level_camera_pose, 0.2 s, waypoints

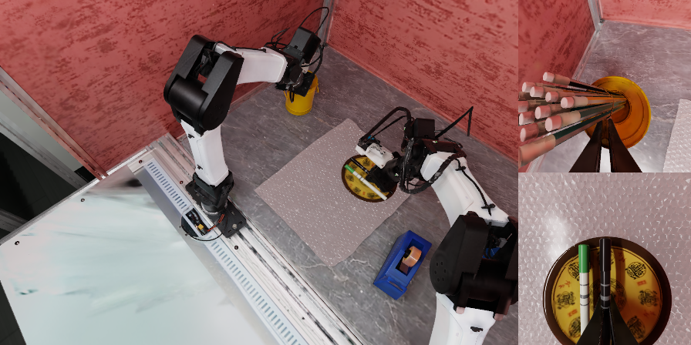R 308 714 379, -27 92 29, 75 2 66, 8. L 104 616 656, 21 76 62, 88 13 -46, 9. Camera 738, -1 87 49, 100 2 0
R577679345473592529575502566008 L526654414521576562588513454009

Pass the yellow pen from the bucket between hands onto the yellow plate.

R577679345472592529575502566000 L525651413521575563588514454000
